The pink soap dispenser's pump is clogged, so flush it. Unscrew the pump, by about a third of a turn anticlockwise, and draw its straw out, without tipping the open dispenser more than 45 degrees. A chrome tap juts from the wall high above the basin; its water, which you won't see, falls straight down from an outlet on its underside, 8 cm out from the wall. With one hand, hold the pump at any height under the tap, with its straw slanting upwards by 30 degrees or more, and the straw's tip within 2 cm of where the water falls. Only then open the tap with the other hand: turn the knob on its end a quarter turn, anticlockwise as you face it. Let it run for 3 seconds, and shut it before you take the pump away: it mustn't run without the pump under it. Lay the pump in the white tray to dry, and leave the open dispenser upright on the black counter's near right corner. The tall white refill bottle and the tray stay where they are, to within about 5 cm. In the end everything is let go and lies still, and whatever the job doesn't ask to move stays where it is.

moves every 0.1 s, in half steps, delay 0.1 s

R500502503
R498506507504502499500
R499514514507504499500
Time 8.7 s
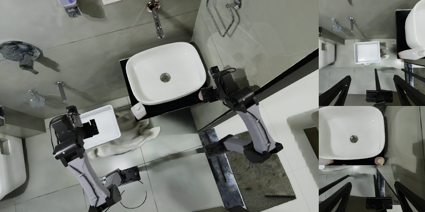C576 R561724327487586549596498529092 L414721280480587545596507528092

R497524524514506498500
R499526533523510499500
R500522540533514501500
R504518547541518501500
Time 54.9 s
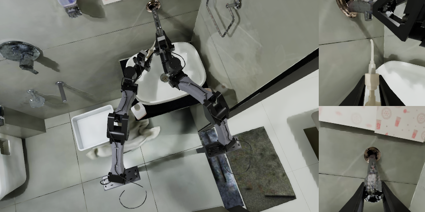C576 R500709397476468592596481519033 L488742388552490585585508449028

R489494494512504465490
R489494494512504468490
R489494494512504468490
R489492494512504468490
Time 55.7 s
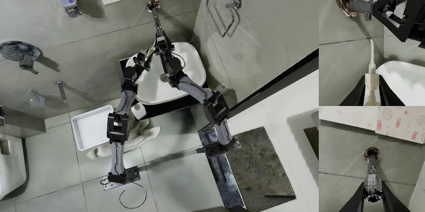C576 R500709397476468591596479518033 L488742388552490585585508449028

R490494495510504472490
R489492494510502472490
R489494494510502472490
R489492494509502474490
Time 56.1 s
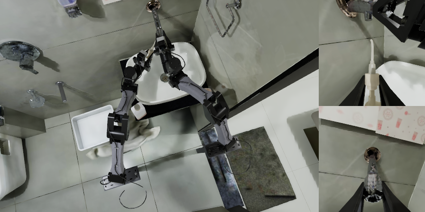C576 R500709397476468591596478517033 L488742388552490585585508449028

R489494494509502474490
R490492495510502475490
R490494495510502475490
R489494494509502476490
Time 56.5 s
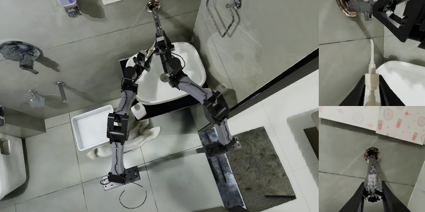C576 R500709397476468591596477517033 L488742388552490585585508449028

R489494494509502476490
R492494494509502476490
R492494494509502476490
R492494494509502476490
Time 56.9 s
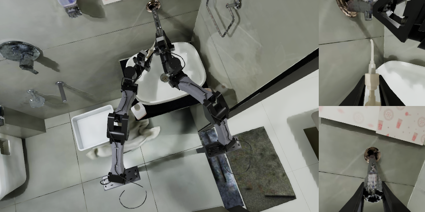C576 R500709397476467591596476517033 L488742388552490585585508449028

R492494494507502478490
R493494495508502479490
R495494497507502481490
R495494497505502482490
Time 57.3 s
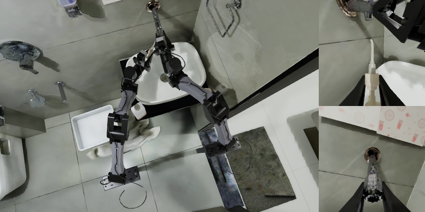C576 R500709397475467591595473516034 L488742388552490585585508449028

R495494497505502485490
R495494497504500489490
R495494497503500492490
R495494497502500493490
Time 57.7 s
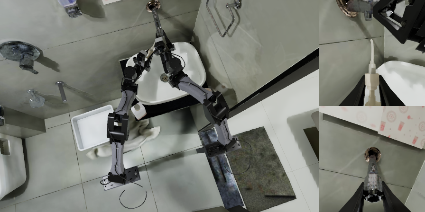C576 R500709397475467591594470515034 L488742388552490585585508449028

R495494497502500493490
R495494497502498493490
R495494497
R495494497
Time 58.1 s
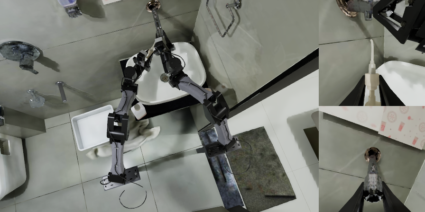C576 R500709397475467591594469515034 L488742388552490585585508449028

R495494497
R495494497
R495494497
R495494497
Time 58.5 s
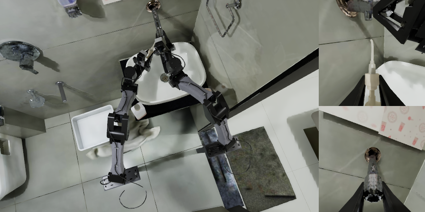C576 R500709397475467591594468514034 L488742388552490585585508449028

R495494497
R495494497494488524490
R495494497487480552490
R495494497474466592490
R495494497464452632490
R495494497454442663490
R495492497448436681490
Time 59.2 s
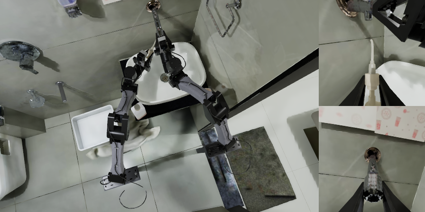C576 R500709397475467591597493524034 L488742388552490585585508449028

R497492497444430700490
R499492498436424718490
R500492497436424721490
R502492499436424724490
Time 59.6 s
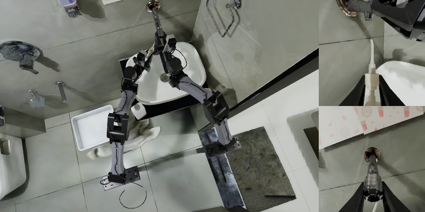C576 R500709397475467591589530535034 L488742388552490585585508449028

R502494499438428711490
R503494500440432699490
R504494499446442675490
R506496500453450650490
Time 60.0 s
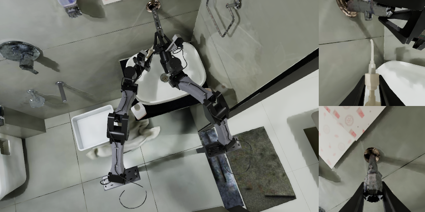C576 R499708397475468591562567540034 L488742388552490585585508449028

R507496502461460625490
R507496502466468601490
R507498502474478579490
R507500502478484559490
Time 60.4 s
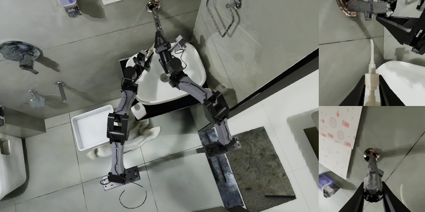C576 R500708397475469592528588538034 L488742388552490585585508449028

R508500503481488548490
R508500503481488548490
R508500503481488548490
R508500503481488548490
R508500503481488548490
R508500503481488548490
R508500503481488548490
R508500503481488548532
R508500503481488548532
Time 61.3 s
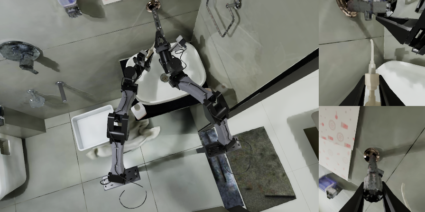C576 R500708397474469591524590537036 L488742388552490585585508449028

R508500503481490546528
R515500505483496541500
R518498505485500537500
R518496505486500533500
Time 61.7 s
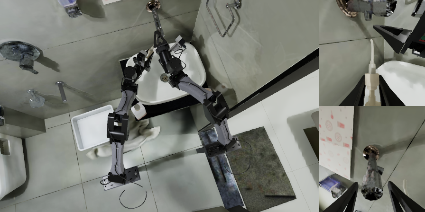C576 R498708396472470591516592535064 L488742388552490585585508449028

R517494504489502530500
R514492501493502525500 L476504497491500505490
R511488501494500521500 L452508494485500510490
R509492489498498515500 L426510488479502516490
